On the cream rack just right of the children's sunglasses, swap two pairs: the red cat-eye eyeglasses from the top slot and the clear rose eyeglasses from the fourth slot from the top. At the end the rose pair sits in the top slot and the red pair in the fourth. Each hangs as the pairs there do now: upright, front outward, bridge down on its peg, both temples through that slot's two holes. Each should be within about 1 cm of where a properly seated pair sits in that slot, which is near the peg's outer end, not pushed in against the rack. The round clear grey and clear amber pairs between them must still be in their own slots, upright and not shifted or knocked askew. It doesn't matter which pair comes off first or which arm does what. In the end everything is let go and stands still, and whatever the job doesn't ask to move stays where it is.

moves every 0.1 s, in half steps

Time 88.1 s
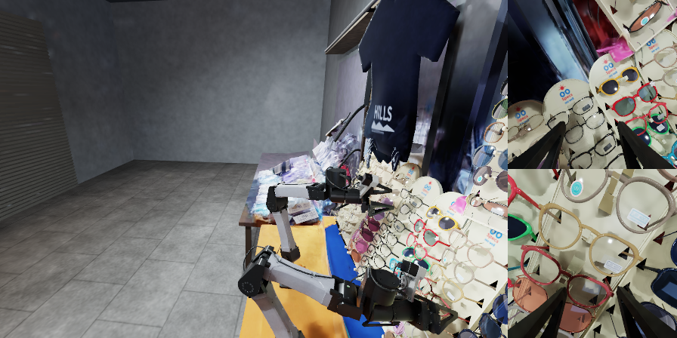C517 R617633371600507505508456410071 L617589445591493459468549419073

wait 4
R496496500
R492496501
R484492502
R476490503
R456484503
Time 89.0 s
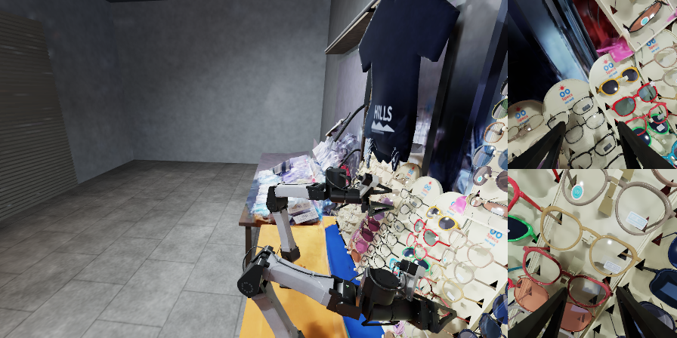C517 R616632371600506505507456411070 L617589445591493459468549419073

R442484504
R436490505
R441500509503498506500
R451512512505494509500
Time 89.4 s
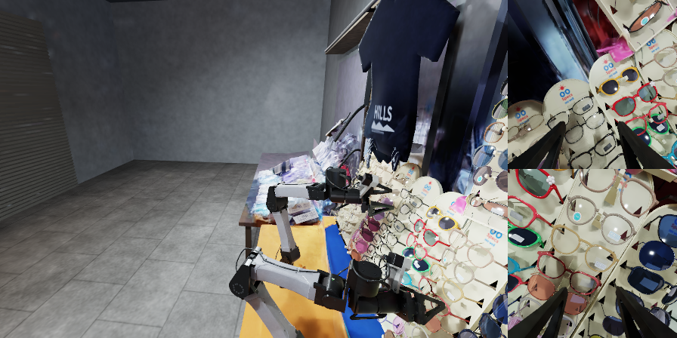C517 R609627371600502502503454411070 L617589445591493459468549419073

R459520513505494511500
R467526510505494511500
R475526511505494511500
R479524510505494509500
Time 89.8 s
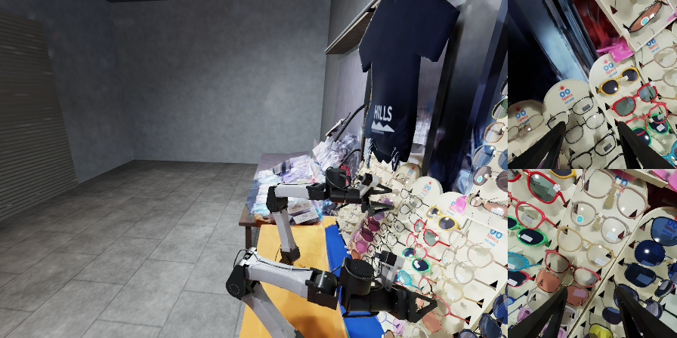C517 R604626371600503502503454411070 L617589445591493459468549419073

R479522510505494509500
R475520509505494509500
R473518509505494509500
R475518509505494508500
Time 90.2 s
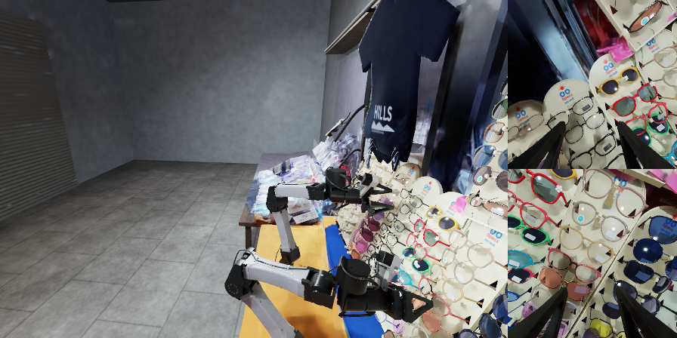C517 R602626371600503502503455411070 L617589445591493459468549419073

R481520510505494508500
R487518510505494508500
R491522509505494509500
R491522509505494509500
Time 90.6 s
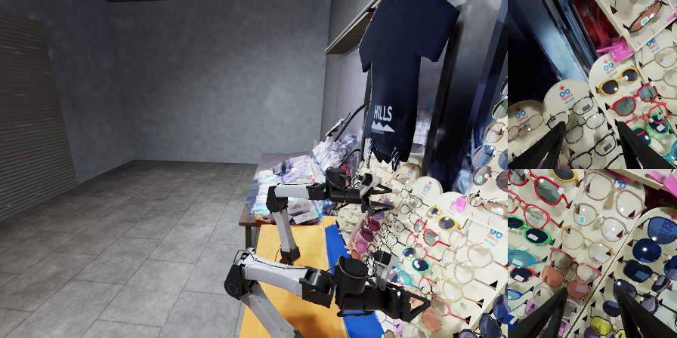C517 R601626372600504503504455411070 L617589445591493459468549419073

R491520507505494508500
R491518507503494508500
R491518507503494506500
R493518507503494508500
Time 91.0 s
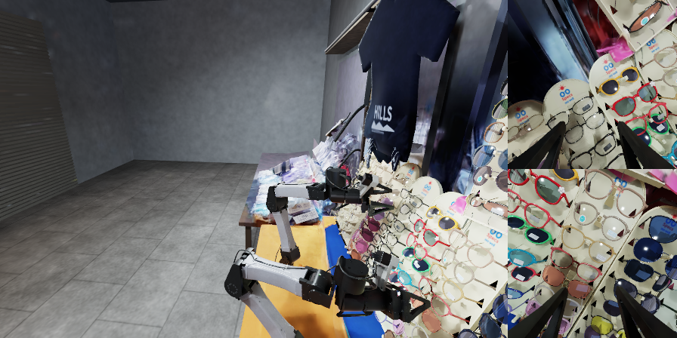C517 R601626372600504503504455411070 L617589445591493459468549419073

R493518507503494506500
R493518507503496506500
R493518507503496506500
R493516507503496506500
R493516507503496506500
R493516507503496506500
R493516507503496506500
R493516507503496506500
R493514507503496506500
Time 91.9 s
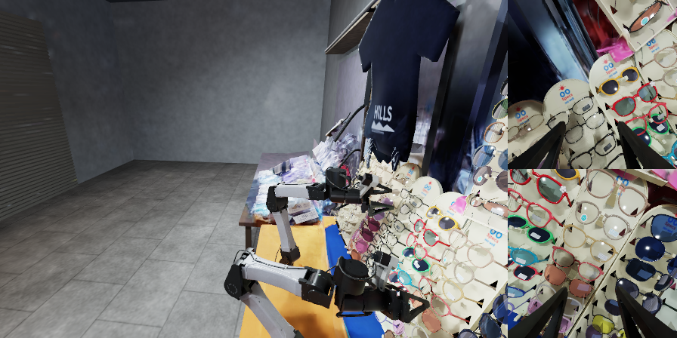C517 R600627372600505504506456410070 L617589445591493459468549419073

R494512505503496506500
R496508502
R498506500
hold
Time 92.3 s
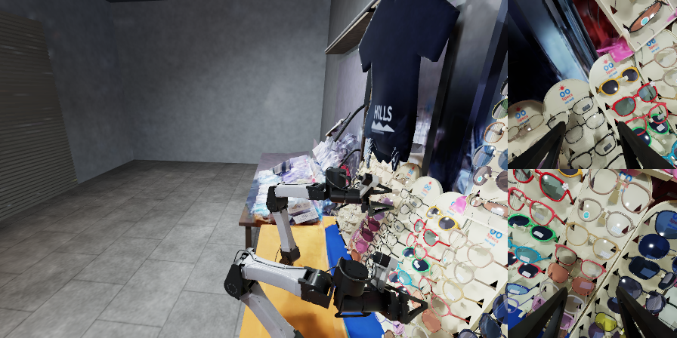C517 R600628373600507505507457410070 L617589445591493459468549419073

hold
hold
hold
hold
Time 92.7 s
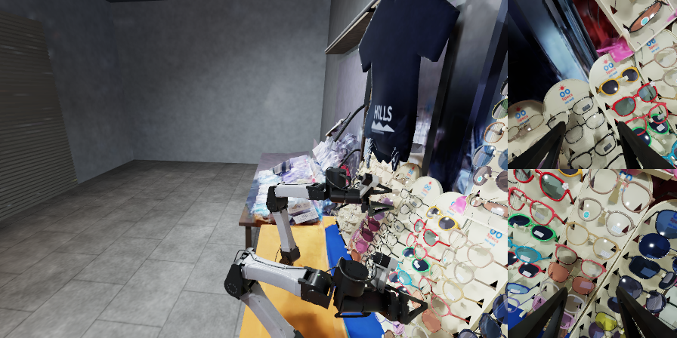C517 R600628373600507505508457410070 L617589445591493459468549419073

hold
hold
hold
hold
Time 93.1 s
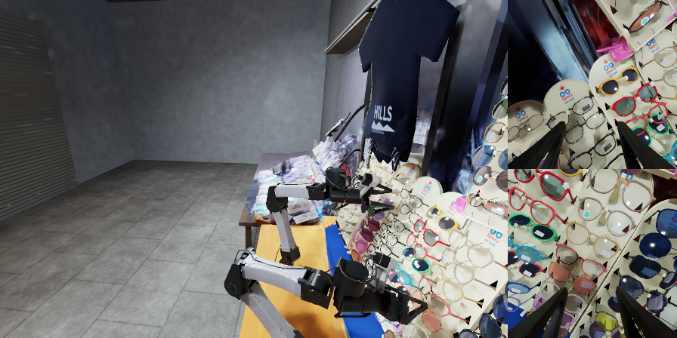C517 R600629373600507506508457410070 L617589445591493459468549419073

hold
hold
hold
hold
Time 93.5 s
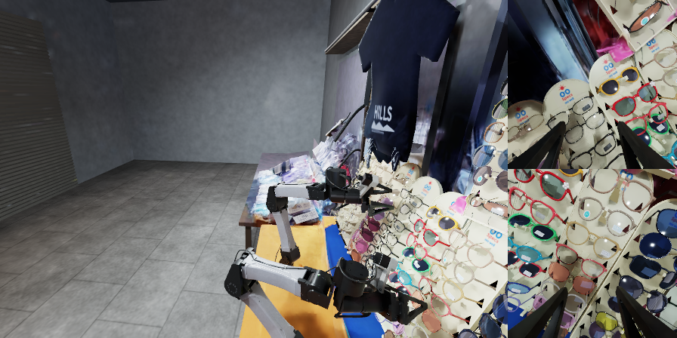C517 R600629373600507506508457410070 L617589445591493459468549419073

done
